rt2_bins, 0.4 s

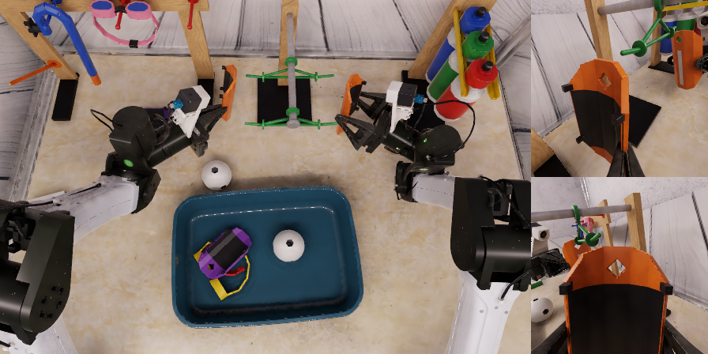R 537 -166 117, 49 86 13, 86 -46 -21, 73. L 518 93 132, 64 -76 -14, -77 -63 -10, 5. Camera 154 -4 754, 34 1 -94, 2 -100 0

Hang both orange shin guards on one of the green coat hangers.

0 131 138 139 128 128 132 92 130 126 134 126 127 135 255
